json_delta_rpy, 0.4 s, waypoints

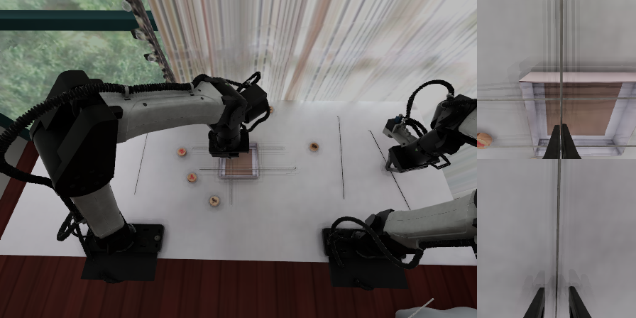R 211 -436 21, 3 -1 -100, 22 -98 2, 24. L 230 38 39, -1 0 -100, 4 -100 0, 2. Camera -38 2 614, 41 2 -91, 2 -100 -1

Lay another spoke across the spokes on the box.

{"right": {"position": {"x": -4.7, "y": -1.4, "z": -10.0}, "rotation": {"roll": 0.9, "pitch": 2.4, "yaw": -0.1}}, "left": {"position": {"x": -1.8, "y": -3.6, "z": 1.9}, "rotation": {"roll": 0.0, "pitch": -0.7, "yaw": -0.6}, "grip": 0.00}}
